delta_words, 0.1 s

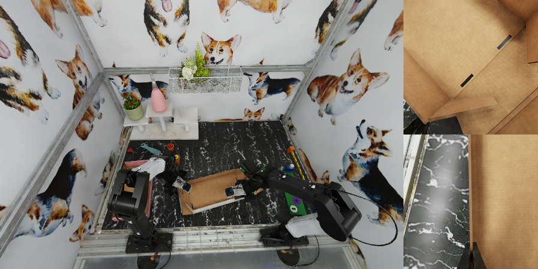R 174 838 299, -44 89 -12, -27 -1 96, 3. L -104 855 355, 47 87 -13, -50 14 -85, 91. Camera 895, 0 76 65, 100 0 0

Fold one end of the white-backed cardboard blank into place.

R right 20 down 14 near 1 tipaway 1 cw 2 tipright 6 close 3 L right 11 up 8 near 11 tipnear 5 ccw 5 tipleft 2 open 1
